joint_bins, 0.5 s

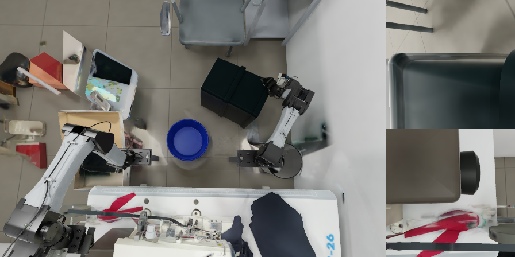R joints -13 76 98 -83 -5 -11, 272 -361 1032, 48 -2 -88, -2 -100 2, 92. L joints 149 186 114 10 -49 20, -496 456 437, -65 -49 -58, 29 55 -78, 90. Camera 18 -6 1705, -16 0 -99, -2 100 0

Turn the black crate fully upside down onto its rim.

128 128 128 128 128 128 255 138 127 114 156 136 143 247
